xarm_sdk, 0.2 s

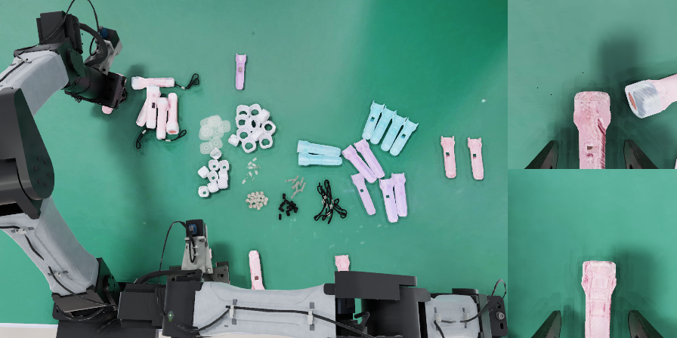R 57 140 22, 34 4 -94, 12 -99 0, 56. L 429 367 21, 30 -8 -95, -25 -97 0, 55. Camera 17 39 819, 30 2 -95, 3 -100 -1
right.set_servo_cartesian([56.9, 140.5, 21.9, -180.0, -20.1, 6.8])
right.set_gripper_position(515)
left.set_servo_cartesian([428.8, 367.0, 21.3, 179.8, -18.2, -14.6])
left.set_gripper_position(507)

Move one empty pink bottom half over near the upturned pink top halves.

right.set_servo_cartesian([56.9, 136.4, 18.5, -180.3, -19.7, 6.6])
right.set_gripper_position(514)
left.set_gripper_position(512)
